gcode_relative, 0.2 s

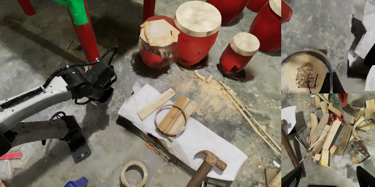R 274 -352 312, 48 2 -87, 2 -100 -1, 94. L 202 368 111, 28 18 -94, 59 -80 2, 5. Camera 154 5 797, 23 38 -89, 85 -52 -1

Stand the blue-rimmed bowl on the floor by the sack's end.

T2 G91 G1 X-8.3 Y-23.9 Z10.6 A0.0 B-0.1 C-0.1 S0.0
